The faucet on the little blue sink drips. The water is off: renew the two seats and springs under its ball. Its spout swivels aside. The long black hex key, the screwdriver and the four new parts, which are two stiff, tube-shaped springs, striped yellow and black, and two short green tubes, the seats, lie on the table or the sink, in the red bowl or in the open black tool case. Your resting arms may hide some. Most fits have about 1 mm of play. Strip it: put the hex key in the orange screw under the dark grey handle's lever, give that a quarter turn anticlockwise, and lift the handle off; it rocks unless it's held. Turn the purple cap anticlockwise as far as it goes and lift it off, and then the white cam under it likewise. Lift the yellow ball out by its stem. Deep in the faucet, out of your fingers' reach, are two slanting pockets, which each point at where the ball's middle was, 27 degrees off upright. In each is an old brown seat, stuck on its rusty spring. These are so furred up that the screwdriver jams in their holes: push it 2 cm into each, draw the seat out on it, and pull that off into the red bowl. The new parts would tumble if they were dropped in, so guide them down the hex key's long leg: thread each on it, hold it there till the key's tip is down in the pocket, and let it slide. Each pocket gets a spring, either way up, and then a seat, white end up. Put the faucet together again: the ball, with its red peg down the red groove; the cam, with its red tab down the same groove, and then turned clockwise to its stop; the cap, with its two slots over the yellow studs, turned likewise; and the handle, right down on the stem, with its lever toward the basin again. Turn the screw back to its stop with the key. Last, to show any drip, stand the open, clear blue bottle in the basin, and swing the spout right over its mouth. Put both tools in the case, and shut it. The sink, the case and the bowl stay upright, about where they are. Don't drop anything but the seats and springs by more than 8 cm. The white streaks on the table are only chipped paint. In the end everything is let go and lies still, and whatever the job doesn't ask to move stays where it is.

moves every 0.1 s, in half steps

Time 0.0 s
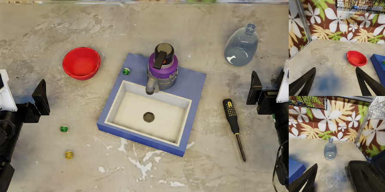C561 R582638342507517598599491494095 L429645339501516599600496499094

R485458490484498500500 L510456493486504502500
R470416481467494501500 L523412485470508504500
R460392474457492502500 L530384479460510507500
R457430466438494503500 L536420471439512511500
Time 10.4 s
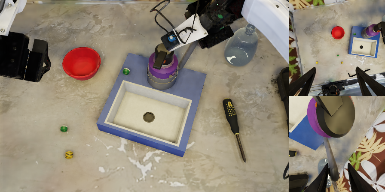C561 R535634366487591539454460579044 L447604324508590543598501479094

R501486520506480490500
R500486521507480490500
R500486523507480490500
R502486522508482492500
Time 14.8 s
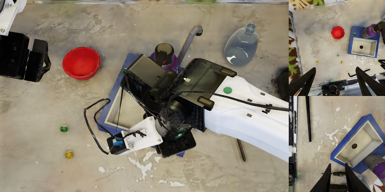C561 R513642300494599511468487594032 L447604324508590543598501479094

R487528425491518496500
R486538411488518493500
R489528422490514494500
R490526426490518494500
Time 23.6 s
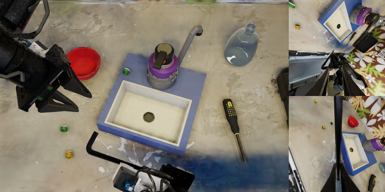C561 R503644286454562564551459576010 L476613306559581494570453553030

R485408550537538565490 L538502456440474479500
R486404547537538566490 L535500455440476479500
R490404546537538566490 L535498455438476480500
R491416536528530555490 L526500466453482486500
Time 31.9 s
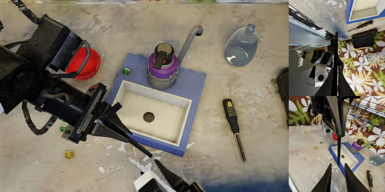C561 R507627283452529583577469555029 L497617290579555472543484589010

R506496500
R506496500
R504496501
R502496499
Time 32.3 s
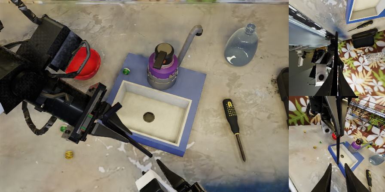C561 R507627283453529584578468554029 L497617290579555472543484589010

hold
hold
hold
hold
hold
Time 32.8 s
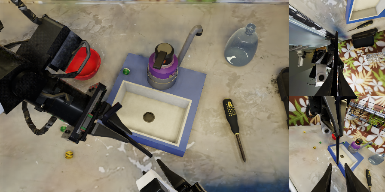C561 R507627283454529584578469554029 L497617290579555472543484589010

R513476538490508501536
R527452575480518501536
R538434606470526504519
R540440605465522501500
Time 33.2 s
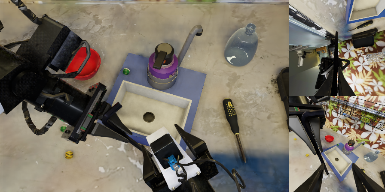C561 R512615296464532587587478544065 L497617290579555472543484589010

R535462596461516494500
R533474590458514491500
R528480588454514490500
R528480588452514492500
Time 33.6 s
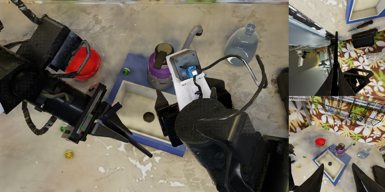C561 R519602315477546586594487532065 L497617290579555472543484589010

R522494579451514495500
R516512572451514497500
R507532540459506495500
R501548535458510497500
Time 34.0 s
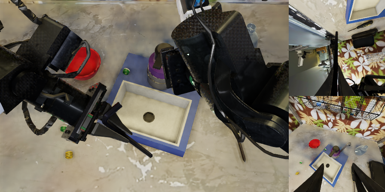C561 R522598328486560579597492523065 L497617290579555472543484589010

R498554538456516500500
R489558551455522502500
R490572553453526503500
R488586541451528503500
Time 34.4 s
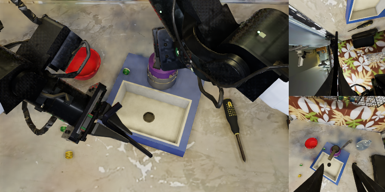C561 R520603338494573568599497512065 L497617290579555472543484589010

R487590537451528503500
R486590533454530505500
R489584528455528504500
R494572516461522502500
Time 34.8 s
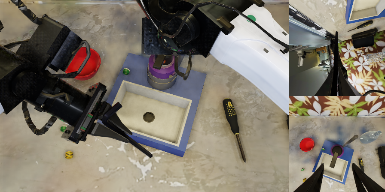C561 R516613345501584554600501498065 L497617290579555472543484589010

R501564510468518503500
R505558505473512501500
R505554505477510500500
R502550506481508499500
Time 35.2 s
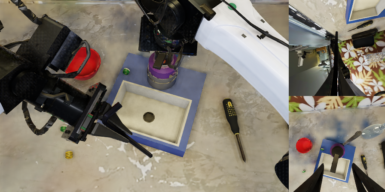C561 R516618348503589546600501491065 L497617290579555472543484589010

R502546506483506498500
R502544506483504498500
R502542508485504500500
R502542508485504500500
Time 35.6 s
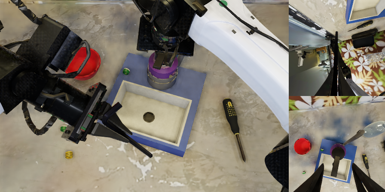C561 R516621349504590543599502488065 L497617290579555472543484589010

R502542506485504500500
R503536503487502499500
R504532501489502499500
R506528498489500499500
